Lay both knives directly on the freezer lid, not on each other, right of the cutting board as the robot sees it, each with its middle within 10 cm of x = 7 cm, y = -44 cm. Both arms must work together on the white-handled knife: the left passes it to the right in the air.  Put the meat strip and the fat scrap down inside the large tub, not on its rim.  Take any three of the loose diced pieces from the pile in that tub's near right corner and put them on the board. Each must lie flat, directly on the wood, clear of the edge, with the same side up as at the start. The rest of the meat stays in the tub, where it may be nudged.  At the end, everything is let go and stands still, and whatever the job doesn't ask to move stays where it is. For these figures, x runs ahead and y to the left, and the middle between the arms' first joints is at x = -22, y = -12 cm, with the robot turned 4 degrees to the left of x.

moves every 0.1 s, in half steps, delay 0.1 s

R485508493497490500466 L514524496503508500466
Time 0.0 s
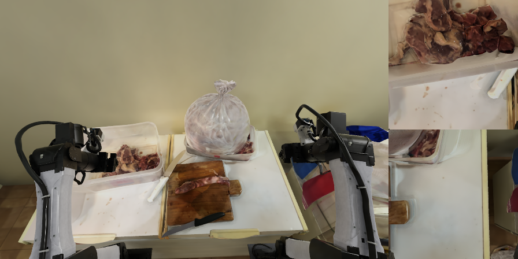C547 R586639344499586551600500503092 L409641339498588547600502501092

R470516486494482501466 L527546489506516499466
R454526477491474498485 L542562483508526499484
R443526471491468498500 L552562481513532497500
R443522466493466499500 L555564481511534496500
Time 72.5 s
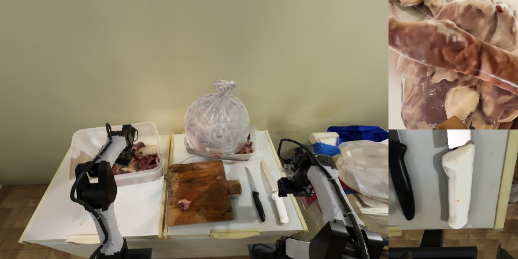C547 R589684324501600500600499501063 L401698373463593506515500599022

L483506496498498509490
L483504496497498510490
L483500496497498510490
L484500497498498509490
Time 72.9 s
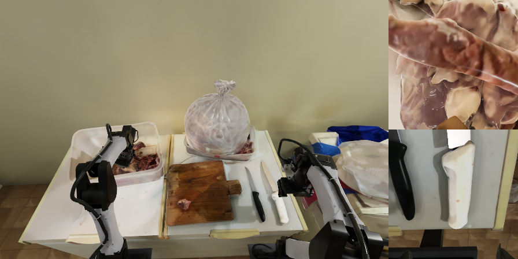C547 R589684324501600500600499501063 L401699373463593506514500599022

L487500497496498507490
L490500497
L494500501
L497496503
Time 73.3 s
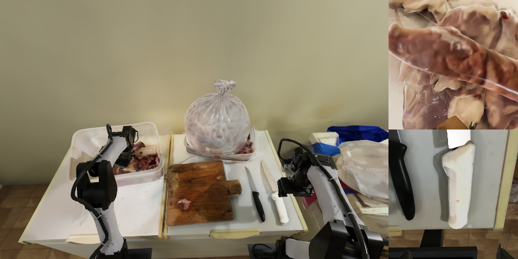C547 R589684324501600500600499501063 L400699372460591504514502599022

L500494503
L500494503
L500494503
L502496504
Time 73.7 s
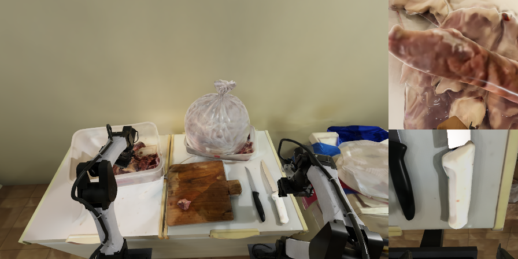C547 R589684324501600500600499501063 L399699372459591504514502599022

L502496504
L500496503
hold
hold
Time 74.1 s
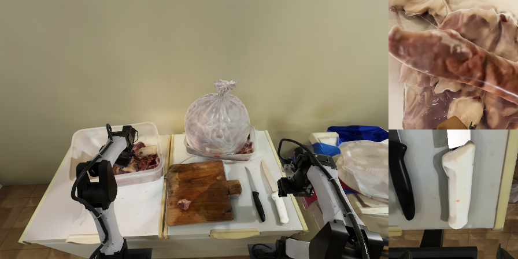C547 R589684324501600500600499501063 L399699373459591504514502599022

hold
hold
L502500501501500498536
L502500501501500498536
L502500501501500498526
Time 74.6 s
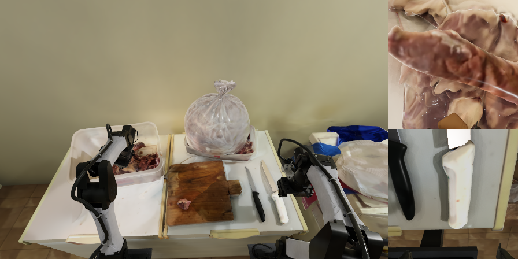C547 R589684324501600500600499501063 L399699373459591504513501599043

hold
hold
hold
L508474499
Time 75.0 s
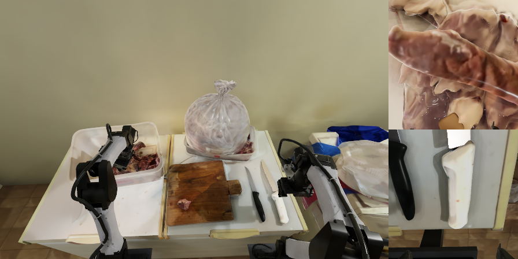C547 R589684324501600500600499501063 L399699373459591504513501599056

L515446497
L537424505502494491500
L555414515506488484500
L575450526507482472500
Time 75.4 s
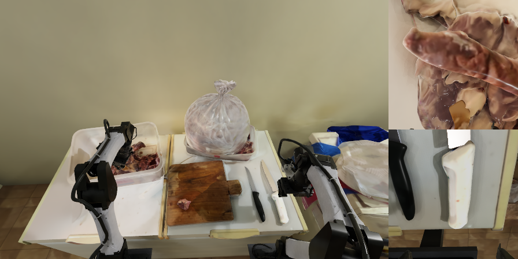C547 R589684324501600500600499501063 L401690371461592501511504599056

L584498530504478464500
L564524517499482470500
L563528515497482469500
L562516513499484470500
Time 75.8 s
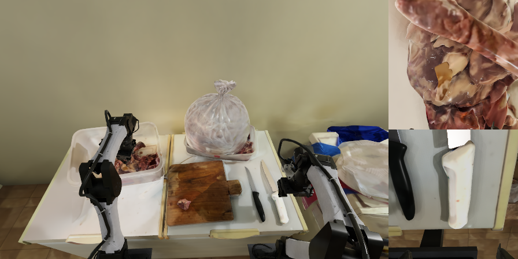C547 R589684324501600500600499501063 L410686375475597499502501600056

L563512515501484470500
L550514508499490479500
L545514506498490480500
L543512504498492483500
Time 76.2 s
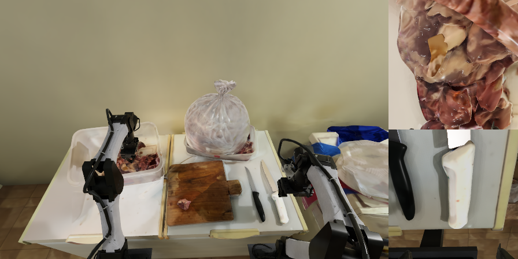C547 R589684324501600500600499501063 L416687377487599499494500600056

L542512506498492483500
L540510505500494484500
L537510505499494486500
L536510504499494486500
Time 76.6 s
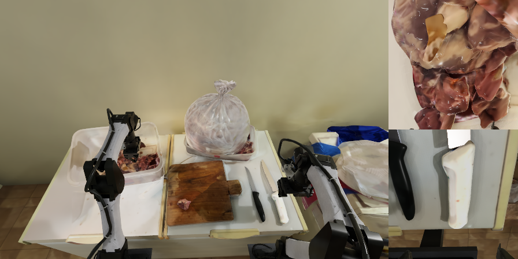C547 R589684324501600500600499501063 L419687378494600499489500599056

L536512504499494486500
L532512503499496489500
L526510503498500493500
L521510499
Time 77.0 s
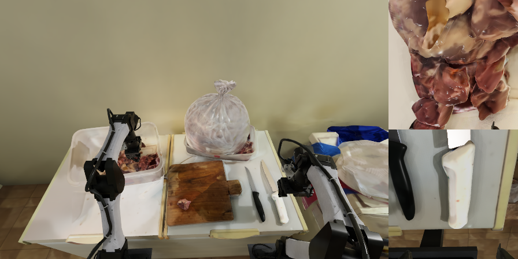C547 R589684324501600500600499501063 L422687379499600500486500599056

L519510502
L517508501
L517508501
L514506501
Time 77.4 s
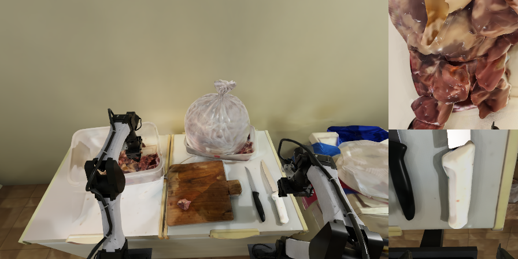C547 R589684324501600500600499501063 L423688379500600499486501599056

L507504501
hold
hold
hold
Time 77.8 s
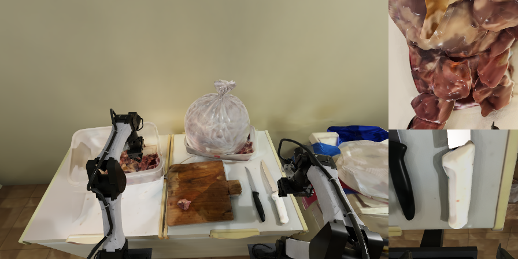C547 R589684324501600500600499501063 L424689379501600499487502599056

L498524499500506500500
L497550497500514500500
L496566486496518499500
L494554479496518499500
L494536482497516500500
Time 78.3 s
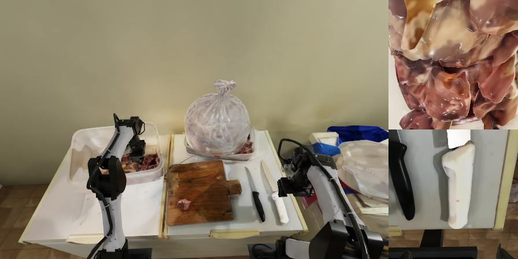C547 R589684324501600500600499501063 L424698380501600498491502600056

L493522486500514500500
L493510489502512501500
L493508489500508500500
L493506489500506500500
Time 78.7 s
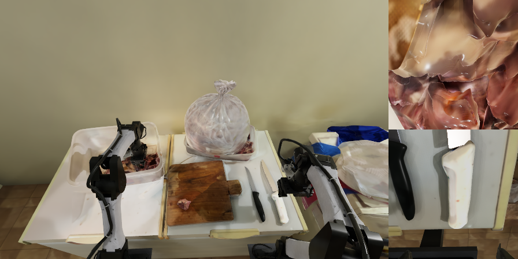C547 R589684324501600500600499501063 L424704379501600497496503600056

L493506489
L493510489
L493510489
L493510489
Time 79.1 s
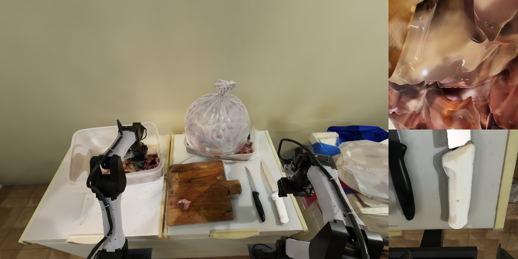C547 R589684324501600500600499501063 L424706379501600498497502600056

L492506488
L492502488
L493498489
L493498489
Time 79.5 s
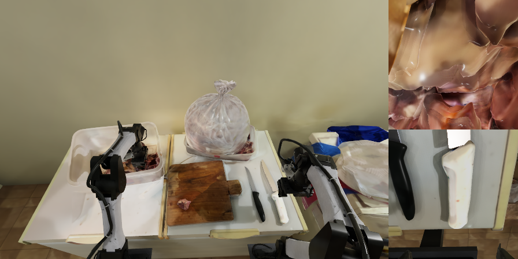C547 R589684324501600500600499501063 L424708379501600498497502600056

L493498489
L493498489
L495494491
L496492492
L497492495
